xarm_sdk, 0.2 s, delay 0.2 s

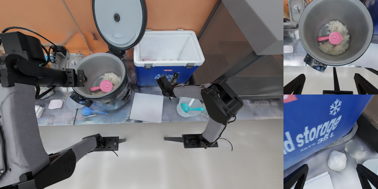R 400 -181 195, 62 -42 -66, -53 -85 4, 91. L 278 358 494, 47 2 -88, 2 -100 -1, 92. Camera 30 67 882, 40 -2 -92, -3 -100 1
right.set_servo_cartesian([400.3, -180.9, 195.4, 176.9, -48.4, -29.8])
right.set_gripper_position(845)
left.set_servo_cartesian([278.5, 357.6, 494.3, -179.1, -28.2, 0.5])
left.set_gripper_position(850)

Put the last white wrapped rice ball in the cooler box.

right.set_servo_cartesian([377.5, -181.2, 133.9, 176.9, -53.9, -37.5])
right.set_gripper_position(846)
left.set_servo_cartesian([278.4, 357.5, 494.4, -179.2, -28.2, 0.5])
